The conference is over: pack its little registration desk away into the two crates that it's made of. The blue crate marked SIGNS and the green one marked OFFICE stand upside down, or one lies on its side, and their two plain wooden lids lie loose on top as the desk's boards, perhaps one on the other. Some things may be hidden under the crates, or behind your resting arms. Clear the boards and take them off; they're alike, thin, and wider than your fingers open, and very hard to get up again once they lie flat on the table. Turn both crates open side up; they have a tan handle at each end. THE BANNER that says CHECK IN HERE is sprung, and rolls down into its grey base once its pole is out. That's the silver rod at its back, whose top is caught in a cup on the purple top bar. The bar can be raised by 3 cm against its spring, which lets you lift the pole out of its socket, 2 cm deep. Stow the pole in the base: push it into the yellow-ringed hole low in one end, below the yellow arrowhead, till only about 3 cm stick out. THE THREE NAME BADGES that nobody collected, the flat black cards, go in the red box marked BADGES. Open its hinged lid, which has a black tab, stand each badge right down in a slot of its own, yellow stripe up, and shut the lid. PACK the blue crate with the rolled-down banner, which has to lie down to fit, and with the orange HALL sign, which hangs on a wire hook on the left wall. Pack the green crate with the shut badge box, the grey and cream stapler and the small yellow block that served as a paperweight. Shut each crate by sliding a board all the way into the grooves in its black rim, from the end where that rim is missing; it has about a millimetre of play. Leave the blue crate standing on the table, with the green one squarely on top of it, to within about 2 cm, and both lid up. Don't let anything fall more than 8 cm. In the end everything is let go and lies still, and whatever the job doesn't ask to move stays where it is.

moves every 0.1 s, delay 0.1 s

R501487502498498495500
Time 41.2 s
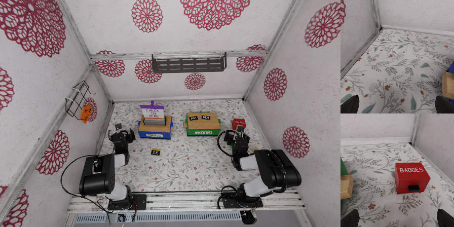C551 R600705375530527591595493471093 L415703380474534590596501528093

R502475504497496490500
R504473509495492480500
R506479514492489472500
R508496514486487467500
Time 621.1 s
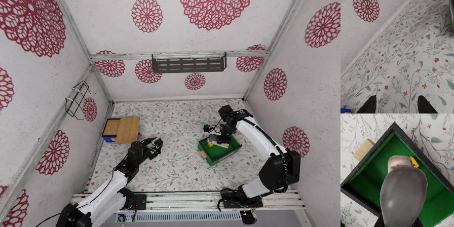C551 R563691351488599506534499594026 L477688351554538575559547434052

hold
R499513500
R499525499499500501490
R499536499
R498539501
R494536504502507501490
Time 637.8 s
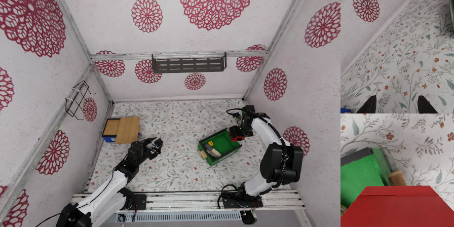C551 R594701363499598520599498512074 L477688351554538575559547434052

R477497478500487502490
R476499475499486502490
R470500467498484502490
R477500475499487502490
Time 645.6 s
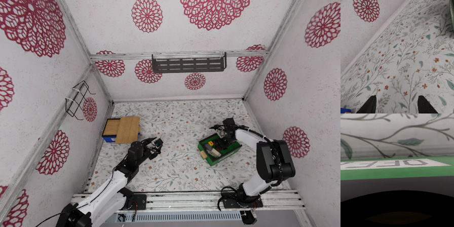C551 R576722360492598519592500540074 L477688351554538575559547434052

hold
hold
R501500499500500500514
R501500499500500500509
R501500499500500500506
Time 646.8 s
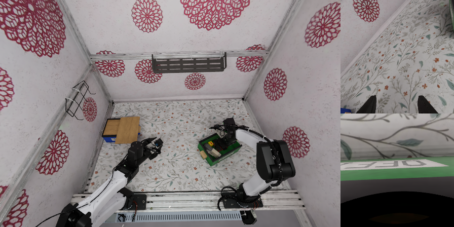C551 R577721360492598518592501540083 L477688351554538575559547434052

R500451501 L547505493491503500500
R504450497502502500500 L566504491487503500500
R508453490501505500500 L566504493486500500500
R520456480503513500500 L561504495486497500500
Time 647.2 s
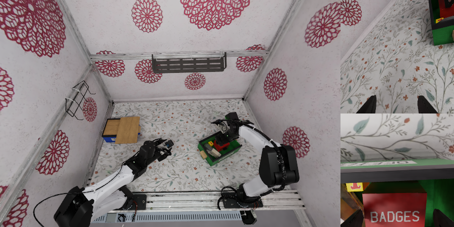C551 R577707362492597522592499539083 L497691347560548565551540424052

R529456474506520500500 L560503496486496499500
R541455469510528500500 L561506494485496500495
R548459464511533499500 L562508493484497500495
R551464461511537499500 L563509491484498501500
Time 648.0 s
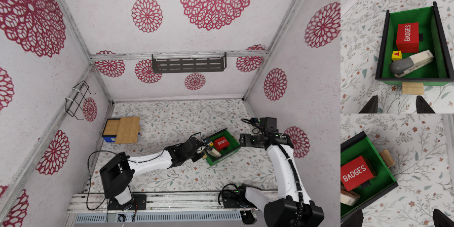C551 R605680343513587547598498478083 L543692342562563547547518414048

R538471474510529500500 L562516485482502504500
R527475483508521499500 L562518483482502505494
R520479488507516499500 L561519482481503505494
R511484494505510499500 L537519485485502506500
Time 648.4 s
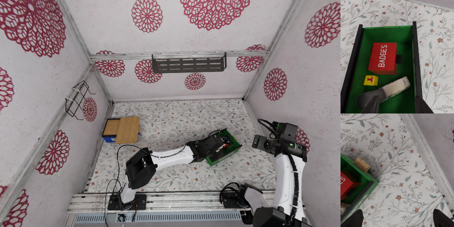C551 R615675336524584549589501455083 L567693340563568536545506411043

R507488497504506499500 L512518488489501506500
R504489499503504498500 L493518491493500507500
R503490500503503498500 L493513495495500505500
R503490500503503498500 L496509497497500503500
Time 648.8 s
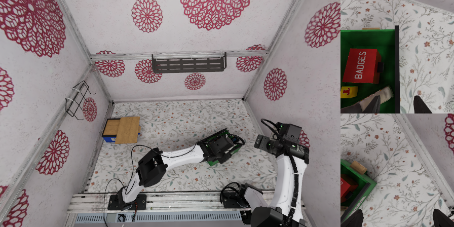C551 R616674335525584549588501453083 L571696336562572530543501410043

R503490500503503498500 L497508498498500503500
R503490500503503498500 L497507498498500502500
R503490501503503498500 L497507498498500502500
R503490501503503498500 L497507498498500502500
R503490500503503498500 L497507498498500502500
R503490500503503498500 L497507498498500502500
R503490500503503498500 L497507498
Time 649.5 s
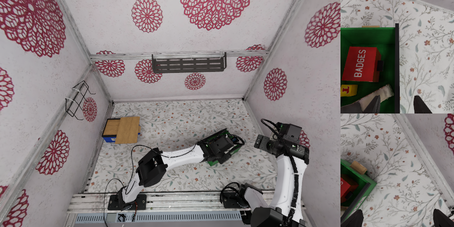C551 R616674335525583549588501453083 L571696336562573530543500410043

R503490501502503498500 L497507499
R503490501502503498500 L498506499
R504490500502503498500 L498505500
R504491500502503498500 L499505500
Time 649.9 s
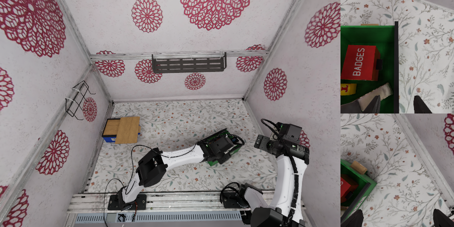C551 R616674335525583549588501452083 L571696336561574529543499410043

R504491501502503498500 L499505500
R503491501502503498500 L499504500
R504491501503503498500 L499504500
R504491501503503498500 L499504500
R504491501502503498500 L499504500
R503491501502503498500 L499504500
R504491501503503498500 L499504500
R504491501503503498500 L499504500
R504491501502503498500 L499504500
R503491501502503498500 L509515505
R504491501503503498500 L526535513
R504491501502503498500 L535545517
R504491501502503498500 L528531515
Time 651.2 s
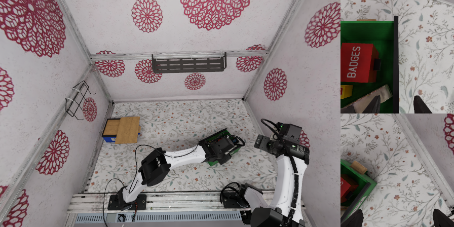C551 R616674335525584549588501452083 L576707337558576528544500410043

R503491501502503498500 L515508509501500497500
R504491501502503498500 L510482507503500494500
R504491501502503498500 L509482507503500494500
R504491501502503498500 L509483507503500495500
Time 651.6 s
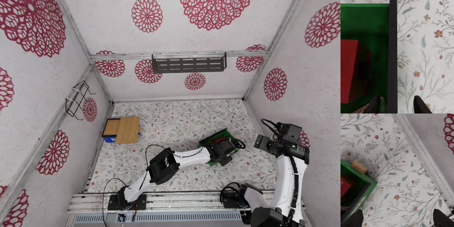C551 R616674335525584549588501452083 L577713338557578527543499410043

R504491501502503498500 L508483507502500495500
R504491501502503498500 L508483506502500495500
R504492501502503498500 L507485506502500495500
R502495500 L507486506502500496500
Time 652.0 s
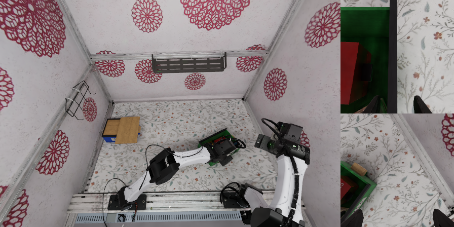C551 R617672335527582550587501450083 L578712338557577527543499410043

R501498500 L507486506502500496500
L507486507502499496500
L507486506502500496500
L506487506502500496500
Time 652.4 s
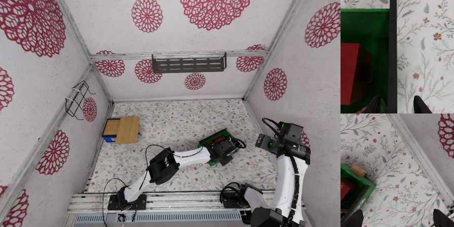C551 R617672335528582549586501450083 L578712338558577527543499410043

L506488506502500496500
L506488506502500496500
L506488506502500496500
L506488506502500496500
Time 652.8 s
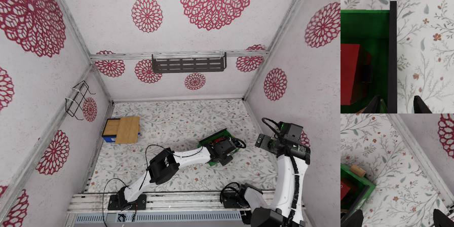C551 R617672335528582549586501450083 L578712338558577527543499410043

L506488506502500496500
L505488505502499496500
L505490504502500497500
L504492502
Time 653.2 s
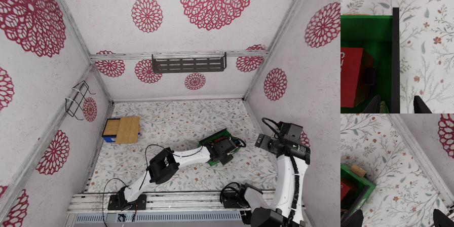C551 R617672335528582549586501450083 L579710339559576528544499410043

L503494501
L502495501
L501497501
L501497500
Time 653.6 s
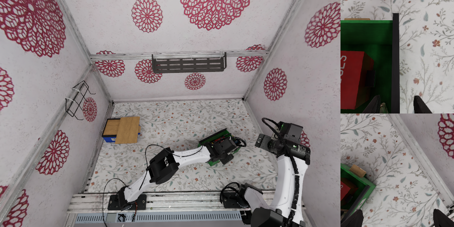C551 R617672335528582549586501450083 L579710339560575528544499410043

L501497501
L501497500501500499460
L501497500501500499460
L501497500501500500480
L501497500500500500493
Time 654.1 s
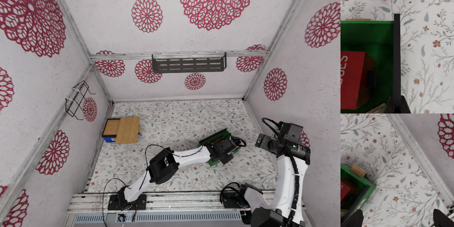C551 R617672335528582550586501450083 L579710340560575529544499410008

L501497500500500500493
L501497499500500500493
L491497508500501500493
L481496516
L472497523501502500493
L464497529501502500493
L460497532
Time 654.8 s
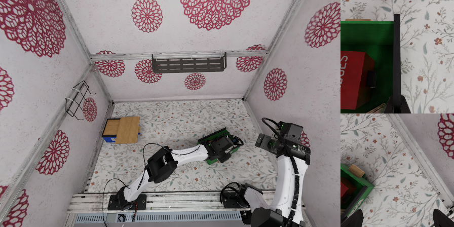C551 R617672335528582550586501450083 L575709343562574526540499408008

L459497532500501501493
L460497529
L462497526500501501493
L462497523500502501493
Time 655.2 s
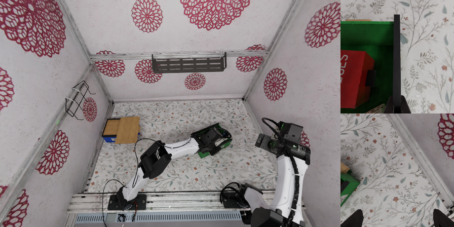C551 R617672335528582550586501450083 L564710354562574525539499408008

L462497523
L461497524500502501493
L461497524
L461497524500501502493
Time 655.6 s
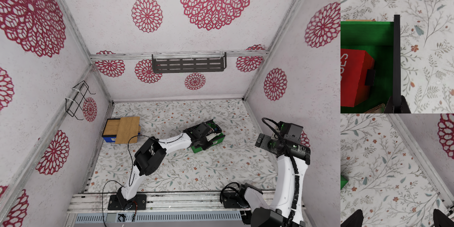C551 R617672335528582550586501450083 L555710362563574524537499407008

L461496523500502502493
L461496521
L460497520500502502493
L459496519500502502493
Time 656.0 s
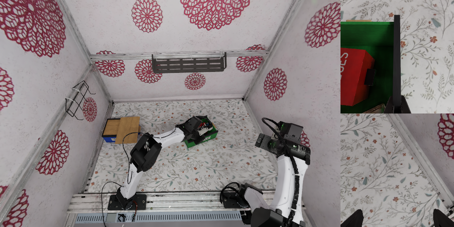C551 R617672335528582550586501450083 L545710371564573523535499406008

L460496519500503502493
L460497519500503502493
L460497519500503502493
L461496519500503502493
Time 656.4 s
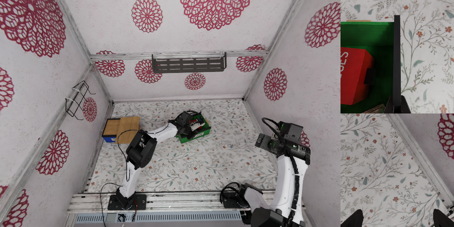C551 R617672335528582550586501450083 L534710379564573522533499406008

L462496519500503502493
L463496520500503503493
L464496521500503502493
L466496523500503502493
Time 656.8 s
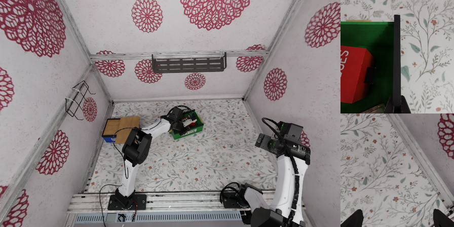C551 R617672335528582550586501450083 L522709386564574521532498405008

L469497523501504501493
L481497514501504501493
L483497511501504501493
L485496510501505500493
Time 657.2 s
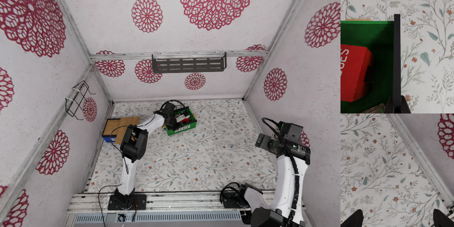C551 R617672335528582550586501450083 L514710393563575520531499405008

L485496511501504500493
L487496509501503500493
L488496509
L490495507
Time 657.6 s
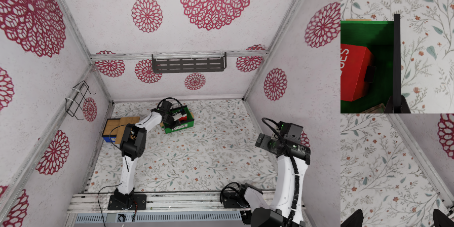C551 R617672335528582550586501450083 L510710396564575518529499404008

L492495507
L491496507
L491496507
L491496507501502500493
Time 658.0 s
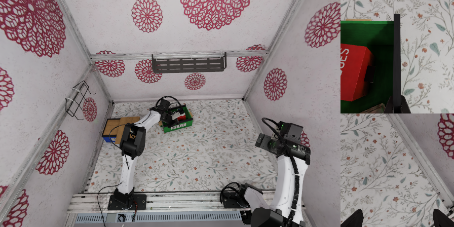C551 R617672335528582550586501450083 L507710398564575518528499404008

L491495507
L493495506
L495496504
L497495502
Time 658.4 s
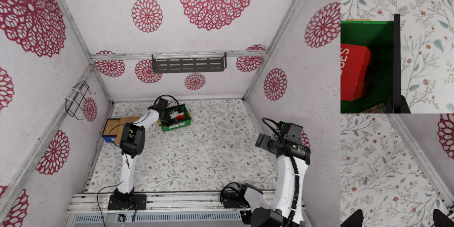C551 R617672335528582550586501450083 L505710399564575517527499404008

L499495501
L499495501
L499495501
L499495501
L499495501
L499496501
L500496501
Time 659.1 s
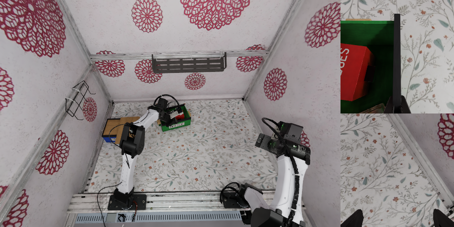C551 R617672335528582550586501450083 L505710399564575517526499404008

L500496501
L501496501
L501496501
L501496501
L501496502
L501497501
L501497501
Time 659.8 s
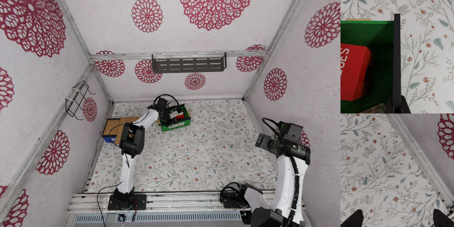C551 R617672335528582550586501450083 L504709399564575516526499404008

L502497502
L502497502
L502497502
L502497501
L502497502
L502497501
L502497501
L502497501
L502497501
L513497504
L525496506
L524497506
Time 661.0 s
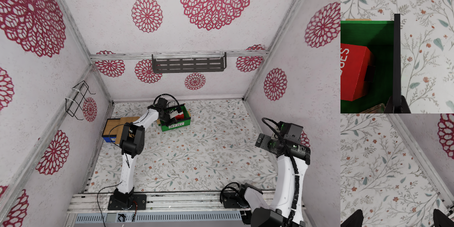C551 R617672335528582550586501450083 L505709401564575517527498404008

L528497504502502499493
L529496501501503499493
L529496503501503499493
L523496501
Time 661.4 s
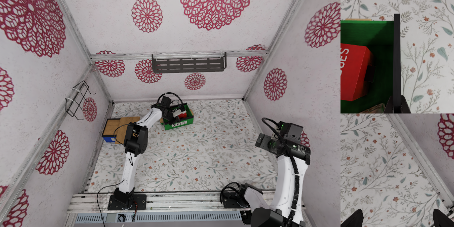C551 R617672335528582550586501450083 L512710403564575516526499403008

L519496499
L517496499
L517496500
L518496501
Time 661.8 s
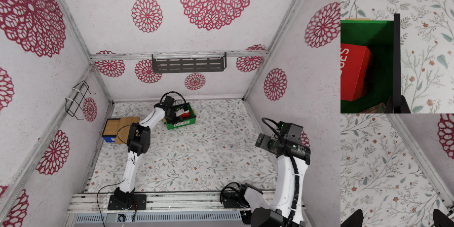C551 R617672335528582550586501450083 L515709403564575516526498403008

L518496500
L518497500501502499493
L518497500
L515497499
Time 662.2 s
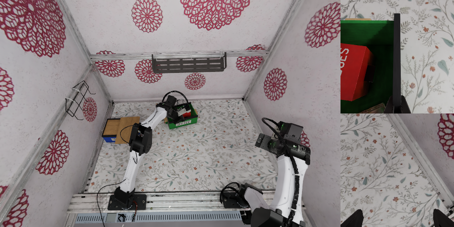C551 R617672335528582550586501450083 L519709404564575516525498403008

L512497498
L509497497
L508497497
L508497497
L508497497
L508497497
L508497497
L508497497
L507497498
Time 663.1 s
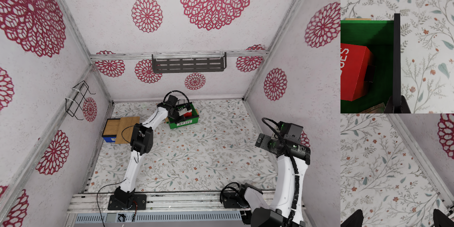C551 R617672335528582550586501450083 L520710404564575515525499403008

L506497498
L502497500
L500497502
L499497503
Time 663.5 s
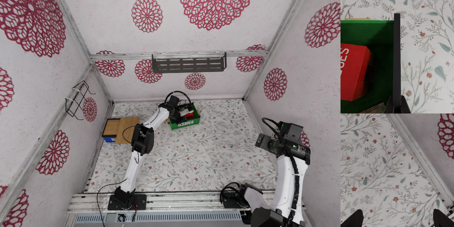C551 R617672335528582550586501450083 L522709403564575515524498403008

L499497503
L499497503
L499497503
L499497503
L499497503
L499497503
L499497503
L500497502
L500497502
L501498501
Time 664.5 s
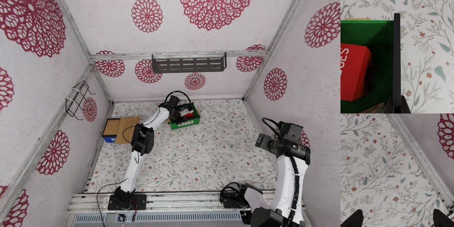C551 R617672335528582550586501450083 L522709403564575514524498403008

L501498501
L501498501
L502497501502501499525
L502497502502501499525
L492488499501501499519
L479486491
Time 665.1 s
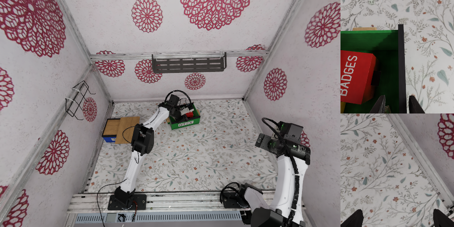C551 R617671335528582550586501450083 L524705406567572518523504403031

L470483484495500503500
L463475481494499503500
L465466480493498504500
L470462478491498504500
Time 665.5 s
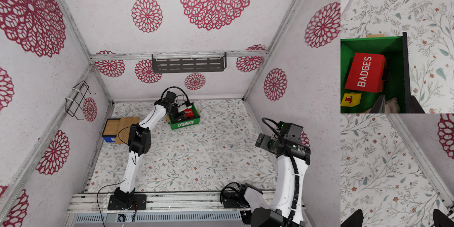C551 R617671335528582550586501450083 L517694406568570521523507403031

L458476476487491505500
L443491473483485506500
L424507471479477507500
L416514475479472508500
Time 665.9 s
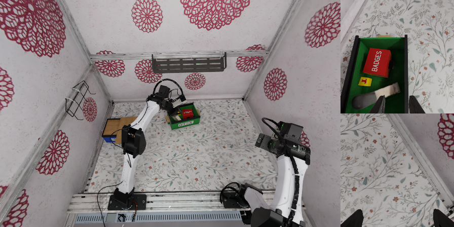C551 R617671335528582550586501450083 L505683403565572524532503405031

L415519477480470508500
L418520478481470508500
L420519478482470508500
L419518477482470507500
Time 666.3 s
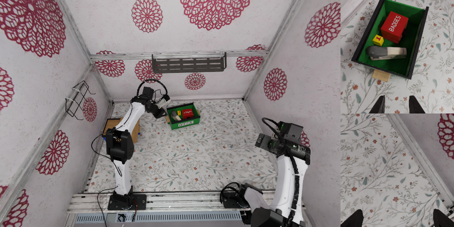C551 R617671335528582550586501450083 L480683400554578532557494418031

L418519475481469507500
L418520471480469507500
L419521468479469507500
L421522466478470506500
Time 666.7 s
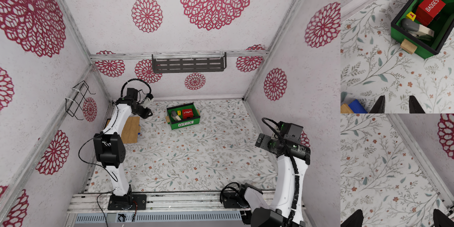C551 R617671335528582550586501450083 L455683398541582541579491439031

L421523464477470506496
L422523462477470505500
L423521461477470505500
L424517462478470504500
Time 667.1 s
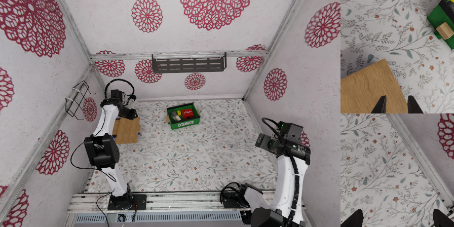C551 R617671335528582550586501450083 L430685395526588540593489466028

L427516464478471504500
L430521465477471503500
L452538467471479500500
L473552468466486497500
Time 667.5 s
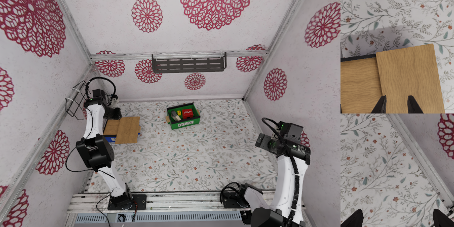C551 R617671335528582550586501450083 L407681392511591540599491493028

L491554469467492495500
L501548468469495494500
L504534467476496496500
L504523471481497497500
